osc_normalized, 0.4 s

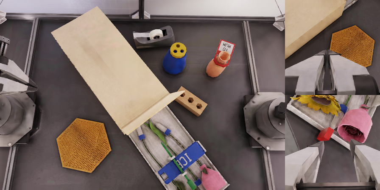R -300 -252 121, 54 41 -73, 83 -35 43, 34. L 1 225 342, 0 -57 -82, -100 0 0, 0. Camera -148 -5 773, 30 0 -95, 1 -100 1

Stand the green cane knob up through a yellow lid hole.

[0.088, 0.104, 0.007, -0.427, -0.303, 0.583, -0.13, 0.000, 0.000, 0.000, 0.000, 0.000, 0.000, 1.00]
